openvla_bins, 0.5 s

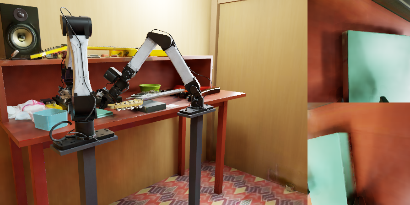R -277 34 1302, -62 77 -15, 53 55 64, 0. L -347 38 1207, 0 66 75, 53 -63 56, 42. Camera 312, 0 -98 -21

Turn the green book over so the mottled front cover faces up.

130 129 131 128 129 127 0 135 119 124 116 125 126 111
